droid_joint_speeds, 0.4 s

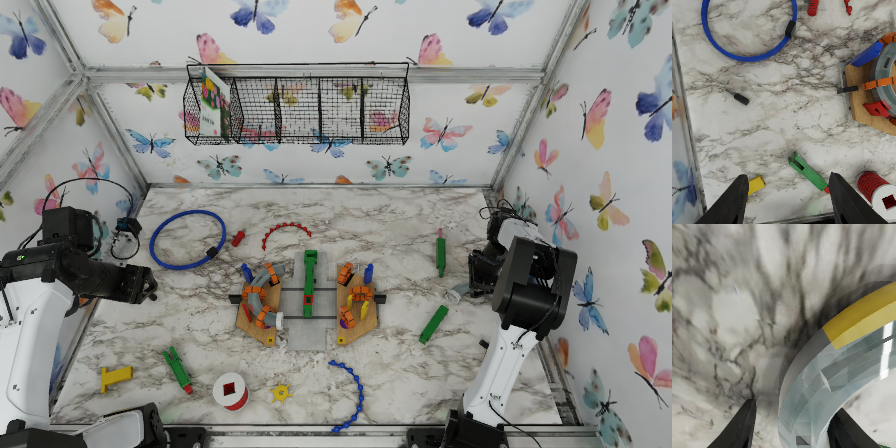R joints -19 124 88 -56 -2 83, 372 -425 16, 0 6 -100, -98 21 2, 53. L joints 13 67 72 -71 10 21, 249 335 234, 42 -7 -91, -17 -98 0, 60. Camera -122 -60 883, 63 0 -78, 0 -100 0

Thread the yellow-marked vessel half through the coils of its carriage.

[0.00, -0.01, -0.01, 0.00, 0.00, 0.01, 0.89, 0.00, 0.00, 0.00, 0.00, 0.00, 0.00, 0.36]
